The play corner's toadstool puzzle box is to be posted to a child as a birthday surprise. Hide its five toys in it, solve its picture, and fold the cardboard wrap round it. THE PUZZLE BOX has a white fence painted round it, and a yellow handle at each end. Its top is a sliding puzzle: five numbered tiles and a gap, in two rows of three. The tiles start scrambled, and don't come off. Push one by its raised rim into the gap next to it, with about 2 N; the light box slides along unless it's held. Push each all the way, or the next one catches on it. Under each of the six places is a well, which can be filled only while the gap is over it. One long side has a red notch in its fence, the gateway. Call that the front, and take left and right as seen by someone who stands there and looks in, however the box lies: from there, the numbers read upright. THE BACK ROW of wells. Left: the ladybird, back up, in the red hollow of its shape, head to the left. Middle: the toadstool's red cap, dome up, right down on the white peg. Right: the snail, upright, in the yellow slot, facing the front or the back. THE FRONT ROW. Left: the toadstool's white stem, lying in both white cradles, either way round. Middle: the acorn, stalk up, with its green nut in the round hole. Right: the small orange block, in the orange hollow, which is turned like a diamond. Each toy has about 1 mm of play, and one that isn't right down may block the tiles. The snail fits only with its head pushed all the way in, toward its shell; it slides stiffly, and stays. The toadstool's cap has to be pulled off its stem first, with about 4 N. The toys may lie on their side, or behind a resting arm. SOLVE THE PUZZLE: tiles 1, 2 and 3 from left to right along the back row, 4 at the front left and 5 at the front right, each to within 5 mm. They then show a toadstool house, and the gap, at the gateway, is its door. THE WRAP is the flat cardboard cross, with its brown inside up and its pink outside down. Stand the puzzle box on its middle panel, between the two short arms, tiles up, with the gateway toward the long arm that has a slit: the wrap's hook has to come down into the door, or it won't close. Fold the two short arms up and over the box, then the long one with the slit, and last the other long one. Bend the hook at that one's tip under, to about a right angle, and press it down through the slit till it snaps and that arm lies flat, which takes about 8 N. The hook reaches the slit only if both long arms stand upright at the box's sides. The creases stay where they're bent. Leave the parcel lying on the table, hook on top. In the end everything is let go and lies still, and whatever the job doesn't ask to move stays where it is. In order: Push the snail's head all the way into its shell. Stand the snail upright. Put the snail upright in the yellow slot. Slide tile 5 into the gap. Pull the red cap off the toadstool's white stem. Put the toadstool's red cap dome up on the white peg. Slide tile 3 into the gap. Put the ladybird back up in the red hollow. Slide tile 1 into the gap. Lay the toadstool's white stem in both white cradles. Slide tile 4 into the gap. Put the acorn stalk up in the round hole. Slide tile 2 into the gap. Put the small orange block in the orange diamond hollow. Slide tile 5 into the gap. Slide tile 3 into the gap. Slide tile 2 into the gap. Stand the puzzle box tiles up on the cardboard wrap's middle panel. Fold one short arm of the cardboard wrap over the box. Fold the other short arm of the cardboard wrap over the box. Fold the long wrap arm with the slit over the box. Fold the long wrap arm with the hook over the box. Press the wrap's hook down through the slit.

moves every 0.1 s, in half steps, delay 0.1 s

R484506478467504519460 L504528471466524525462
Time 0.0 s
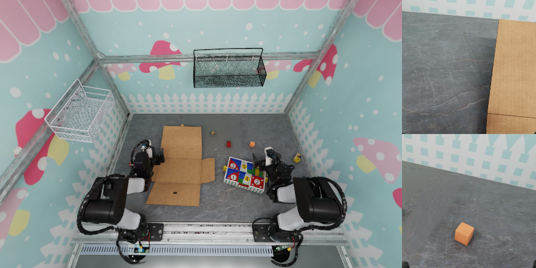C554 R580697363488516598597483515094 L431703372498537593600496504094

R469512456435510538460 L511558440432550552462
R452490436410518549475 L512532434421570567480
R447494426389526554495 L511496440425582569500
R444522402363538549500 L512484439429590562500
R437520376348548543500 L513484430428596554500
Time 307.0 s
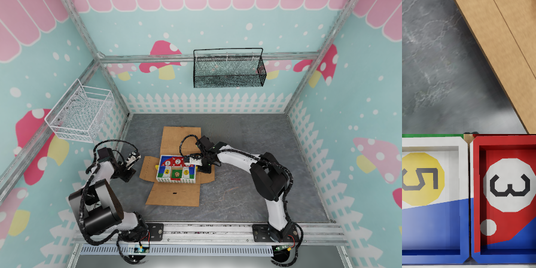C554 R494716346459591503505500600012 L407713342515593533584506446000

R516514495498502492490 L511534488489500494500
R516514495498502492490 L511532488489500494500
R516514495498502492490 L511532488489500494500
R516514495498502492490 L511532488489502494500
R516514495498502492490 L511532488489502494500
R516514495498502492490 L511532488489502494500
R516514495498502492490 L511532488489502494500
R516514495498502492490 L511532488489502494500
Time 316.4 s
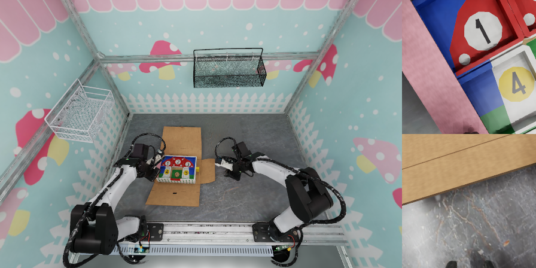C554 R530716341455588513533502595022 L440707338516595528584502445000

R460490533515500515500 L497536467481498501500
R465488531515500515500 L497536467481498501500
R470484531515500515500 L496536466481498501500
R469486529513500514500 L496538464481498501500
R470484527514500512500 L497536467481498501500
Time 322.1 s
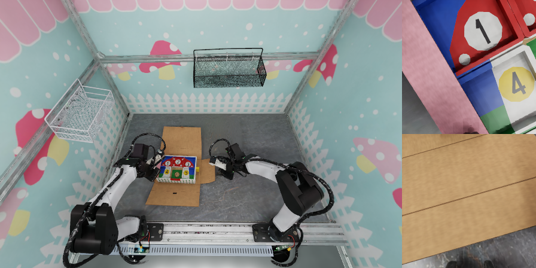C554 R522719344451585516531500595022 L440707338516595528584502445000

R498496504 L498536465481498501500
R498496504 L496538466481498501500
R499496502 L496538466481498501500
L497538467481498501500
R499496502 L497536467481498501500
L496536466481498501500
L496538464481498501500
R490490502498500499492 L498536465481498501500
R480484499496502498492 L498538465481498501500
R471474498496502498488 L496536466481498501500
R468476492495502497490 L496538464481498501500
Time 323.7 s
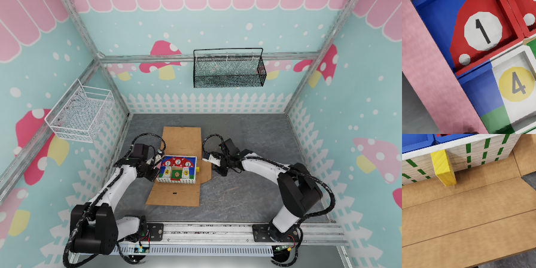C554 R511708345448584516530500595000 L440707338516595528584502445000

R462480500498504495500 L498536465481498501500
R461490502497506494500 L496536466481498501500
R458500502495504493500 L496536466481498501500
R458510502495504493500 L498538465481498501500
R461518502496504491500 L497536467481498501500
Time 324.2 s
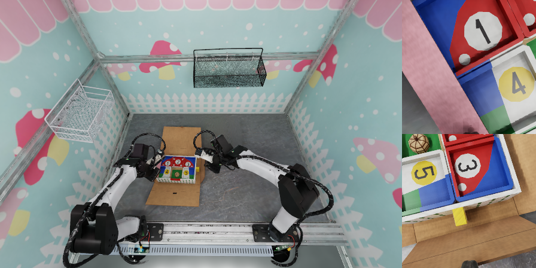C554 R501699345445581518529499596000 L440707338516595528584502445000

R469522499496504491500 L496536466481498501500
R474520502496504491500 L496538466481498501500
R478518507498504492500 L497536467481498501500
R478520507498504492500 L497536467481498501500
R478528504496504491500 L496538464481498501500
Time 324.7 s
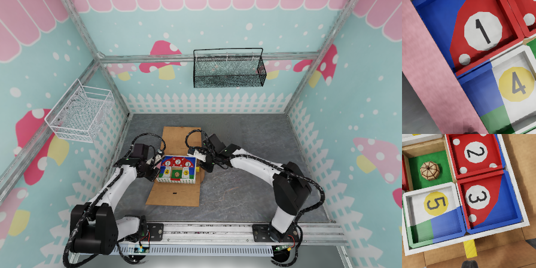C554 R493697345443581518529499596000 L440707338516595528584502445000

R476534503495506488500 L496538464481498501500
R486536504495506488500 L498536465481498501500
R495534504497504489500 L496536466481498501500
R507540504498504487500 L497536467481498501500
R511548506498504487500 L498536465481498501500
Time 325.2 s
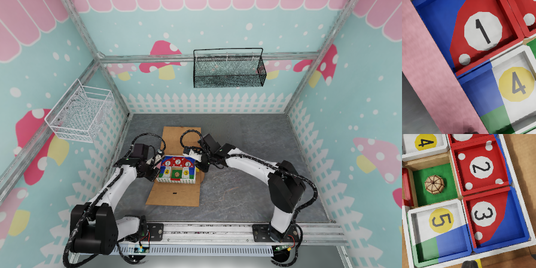C554 R489697345444581517528500596000 L440707338516595528584502445000

R513554505496504486500 L496536466481498501500
R514558503496504486500 L496538466481498501500
R515560501496504486500 L497536467481498501500
R518562500496504486500 L496538464481498501500
R519564499494504486500 L497536467481498501500
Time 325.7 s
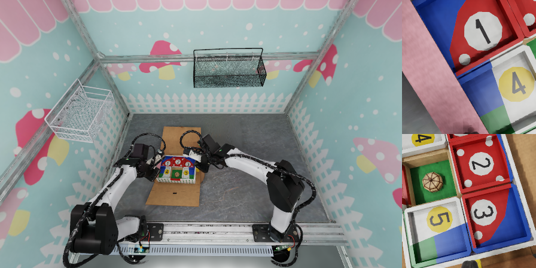C554 R489699345445582516529500596000 L440707338516595528584502445000

R519566499494504486500 L496536466481498501500
R516560500496504486500 L497536467481498501500
R516554500496504486500 L497538467481498501500
R515550501498504487500 L497536467481498501500
R514548503498504487500 L496536466481498501500
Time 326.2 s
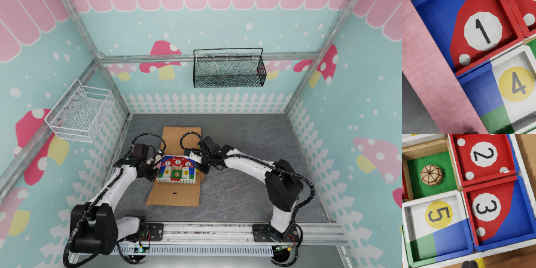C554 R490702345446583515529501596000 L440707338516595528584502445000

R514548503498504487500 L497536467481498501500
R514548503497504489500 L498536465481498501500
R514546503497504489500 L496536466481498501500
R513546500497504489500 L496536466481498501500
R513546500497504489500 L496536466481498501500
R513546500497504489500 L497536467481498501500
R513546500497504489500 L498536465481498501500
R513546500497504489500 L498536465481498501500
R513546500497504489500 L497536467481498501500
R512540502497504489500 L496536466481498501500
R508526502499502493500 L496538464481498501500
R504508502 L497536467481498501500
R504502502 L496538464481498501500
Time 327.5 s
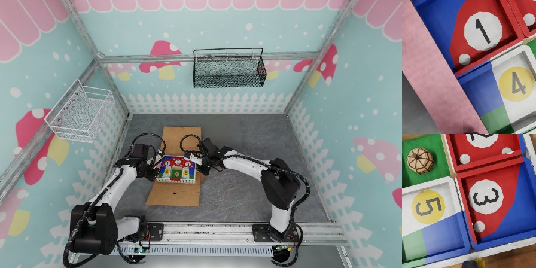C554 R492707345450585515530501595000 L440707338516595528584502445000

L496536466481498501500
R502502501 L496538464481498501500
L496538464481498501500
L496536466481498501500
L497536467481498501500
R502502501 L496538466481498501500
L496538466481498501500
L497536467481498501500
R505500496499500497500 L498536465481498501500
R506498492496500495500 L496538464481498501500
R514476487495498493500 L496538466481498501500
R521456482492498489500 L496538464481498501500
R544438478491494479500 L496536466481498501500
R559420479492488473500 L496536466481498501500
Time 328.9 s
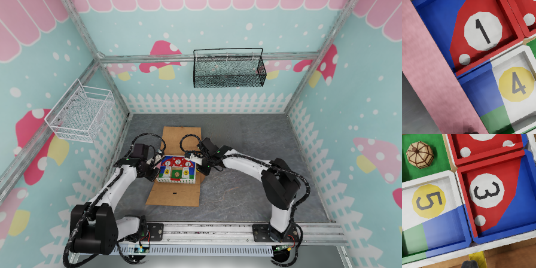C554 R494706343455588512530502595000 L440707338516595528584502445000

R578426485493482467500 L497536467481498501500
R598440487494480460500 L496538466481498501500
R590460485493482467500 L496536466481498501500
R585474489493484467500 L496536466481498501500
R575476495494484469500 L498536465481498501500
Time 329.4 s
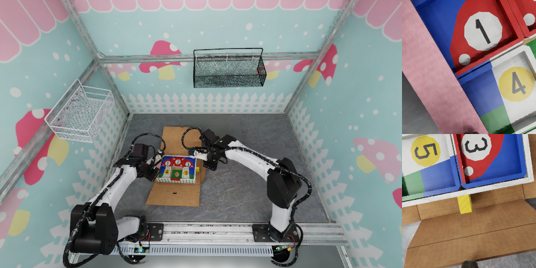C554 R506699344472596507523500597000 L440707338516595528584502445000

R555476500496488478500 L496536466481498501500
R530496500498492487500 L496536466481498501500
R511516497497496494500 L498536465481498501500
R499526497 L496538464481498501500
R497524496 L496536466481498501500
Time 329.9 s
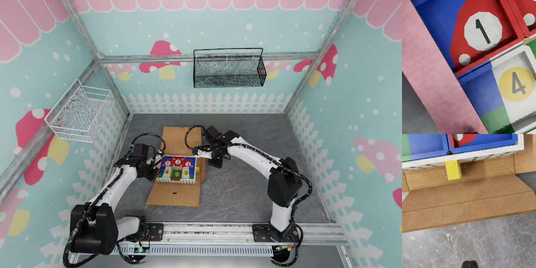C554 R511698346478597508520496598000 L440707338516595528584502445000

R497524496 L497536467481498501500
R499520493 L496538464481498501500
R500518491 L496536466481498501500
R501516489 L496536466481498501500
R501514489494498499500 L498536465481498501500
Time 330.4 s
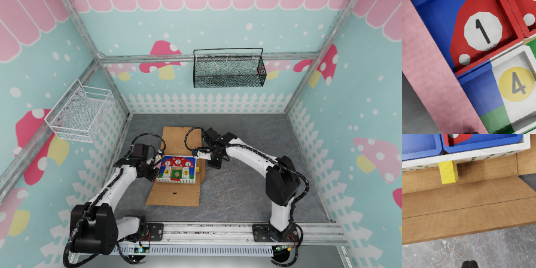C554 R511702346479597508520496598000 L440707338516595528584502445000

R501516489494498499500 L496538464481498501500
R502516488492498498500 L496538466481498501500
R501516485492498498500 L496536466481498501500
R501510485492498498500 L496536466481498501500
R500506487492498498500 L496536466481498501500
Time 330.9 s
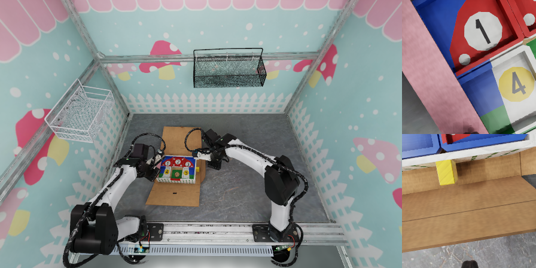C554 R511704346479597507520497598000 L440707338516595528584502445000

R500504487494498499500 L498536465481498501500
R500504487494498499500 L498536465481498501500
R500502487494498499500 L496536466481498501500
R502502488494498499500 L496536466481498501500
R503502486494498499500 L498538465481498501500
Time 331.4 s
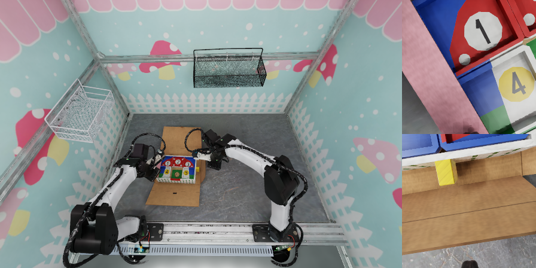C554 R511704346479598507520497598000 L440707338516595528584502445000

R502500488494498499500 L498538465481498501500
R501500485494498499500 L496536466481498501500
R501500485494498499500 L496536466481498501500
R502500488494498499500 L496538464481498501500
R500500487494498499500 L496538466481498501500
R501500485494498499500 L498536465481498501500
R500500487494498499500 L497536467481498501500
R503500486494498499500 L496536466481498501500
R502500488494498499500 L496536466481498501500
R502500488494498499500 L496538466481498501500
R500500487494498499500 L498536465481498501500
R500500487494498499500 L496536466481498501500
R503500486494498499500 L498538465481498501500
R502500488494498499500 L497536467481498501500
R500500487494498499500 L496538466481498501500
R500500487494498499500 L496538466481498501500
R501500485494498499500 L496538464481498501500
R502500488494498499500 L496538464481498501500
R502500488494498499500 L496538464481498501500
R501500485494498499500 L496536466481498501500
R500500487494498499500 L496538466481498501500
R502500488494498499500 L496538464481498501500
R502500488494498499500 L498536465481498501500
R500500487494498499500 L496538464481498501500
R501500485494498499500 L496536466481498501500
R500500487494498499500 L497536467481498501500
R502500488494498499500 L496538464481498501500
R502500488494498499500 L496538464481498501500
R500500487494498499500 L498536465481498501500
R500500487494498499500 L496538464481498501500
R500500487494498499500 L496536466481498501500
R502500488494498499500 L496536466481498501500
R500500487494498499500 L496536466481498501500
R502500488494498499500 L498536465481498501500
R502500488494498499500 L496538464481498501500
R502500488494498499500 L496536466481498501500
R500500487494498499500 L496538464481498501500
R502500488494498499500 L496538464481498501500
R502500488494498499500 L497536467481498501500
R502500488494498499500 L496536466481498501500
R502500488494498499500 L496538464481498501500
R501500489494498499500 L496538464481498501500
R501500489494498499500 L496538464481498501500
R498498490 L496538464481498501500
R498498492 L496536466481498501500
R497496494 L497536467481498501500
R497496494 L496538464481498501500
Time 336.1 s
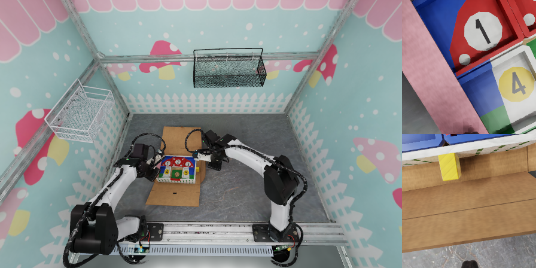C554 R511705345480598506519498598000 L440707338516595528584502445000

R497496494 L496536466481498501500
R482496495 L496536466481498501500
R469496495496502503500 L496536466481498501500
R452494497 L498536465481498501500
R445490500 L496538464481498501500
R444486502 L496536466481498501500
R444486502500502504500 L496538464481498501500
R446486503 L496536464481498501500
